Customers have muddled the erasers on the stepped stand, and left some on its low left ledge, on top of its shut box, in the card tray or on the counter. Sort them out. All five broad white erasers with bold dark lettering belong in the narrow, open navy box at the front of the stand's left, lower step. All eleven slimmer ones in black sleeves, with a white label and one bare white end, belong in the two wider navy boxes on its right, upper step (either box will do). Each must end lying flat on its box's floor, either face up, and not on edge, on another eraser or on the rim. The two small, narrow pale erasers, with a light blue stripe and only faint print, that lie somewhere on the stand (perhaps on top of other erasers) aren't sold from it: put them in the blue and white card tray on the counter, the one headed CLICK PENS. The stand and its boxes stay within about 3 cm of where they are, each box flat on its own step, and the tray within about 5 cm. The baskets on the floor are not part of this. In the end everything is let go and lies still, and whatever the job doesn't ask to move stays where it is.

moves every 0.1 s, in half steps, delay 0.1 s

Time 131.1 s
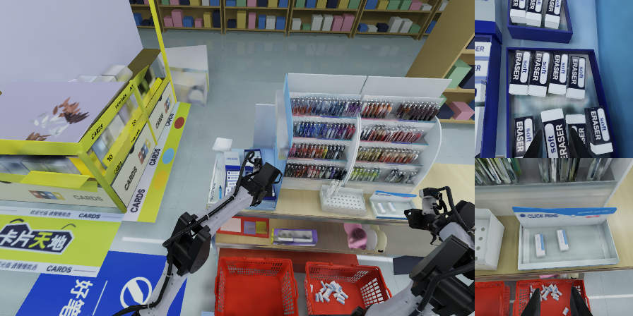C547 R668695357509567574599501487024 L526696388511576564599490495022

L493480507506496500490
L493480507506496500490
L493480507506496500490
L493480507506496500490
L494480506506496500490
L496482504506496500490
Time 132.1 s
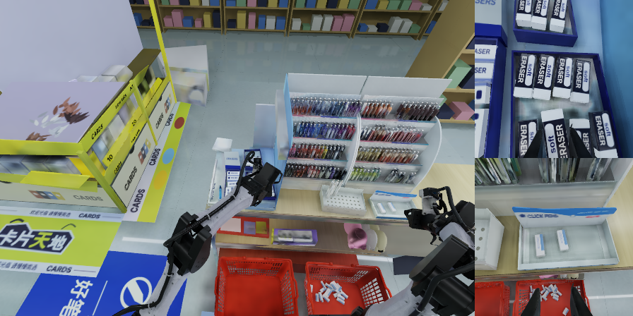C547 R668695358509567574599501487024 L525695389509575566600491497021

L501490499
L501492499
L501492499
L501492499
L501492499
L501492499
L501492499
L501492499
L501492499
L500494500
L501496499
hold
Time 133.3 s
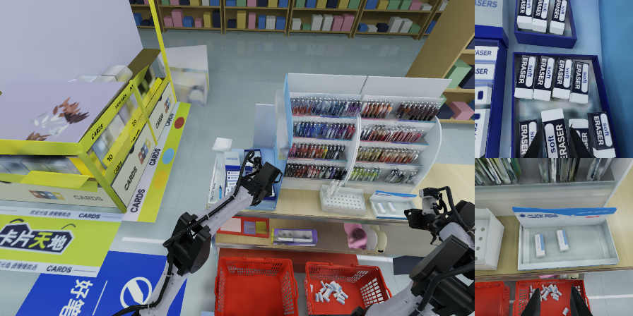C547 R668695358509567574599501487024 L525694389509575566600491497021

hold
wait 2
L504510501501514510490
L510516504503528520490
L508524503501526521490
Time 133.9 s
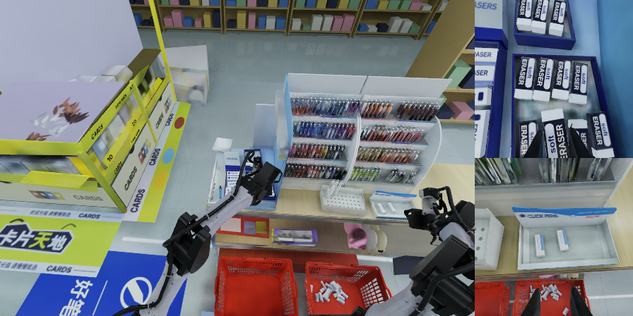C547 R668695358509567574599501487024 L525694390509574567600492495021

L504534499497520517490
L504538499494512511490
L503542497493508510490
L503542497493506507490
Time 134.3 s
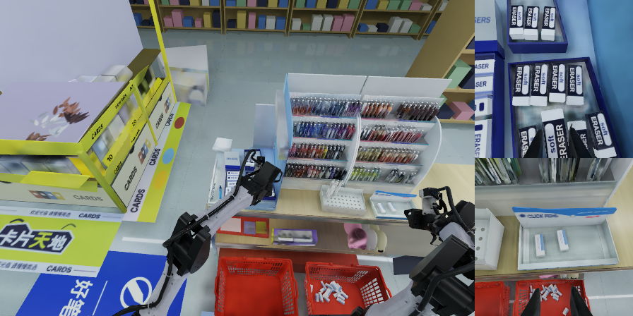C547 R668695358509567574599501487024 L525693390510573568599498488021

L504542496493506507490
L503542497493506507490
L503540497493506507490
L503542497493506507490
L503542497491506506490
